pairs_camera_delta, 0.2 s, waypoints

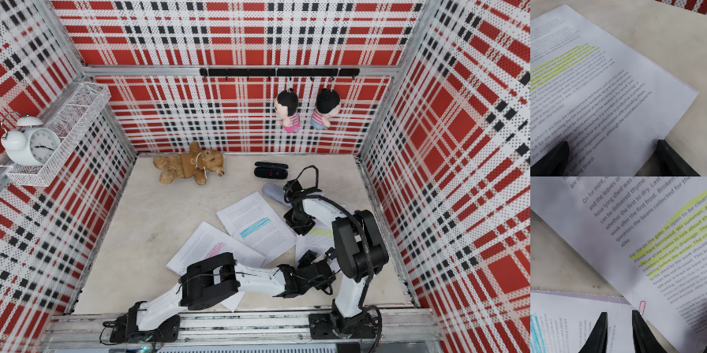R 123 205 940, -1 57 82, 69 60 -41, 24. L 212 320 882, 59 -4 81, 64 64 -43, 80. Camera 899, 1 -63 -78

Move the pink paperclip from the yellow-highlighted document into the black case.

R: position x=+6 y=+19 z=-18 rotation rx=-4.1 ry=+1.5 rz=+3.1 grip=+1 | L: position x=+5 y=-22 z=-24 rotation rx=+1.5 ry=+1.7 rz=-4.7 grip=+1
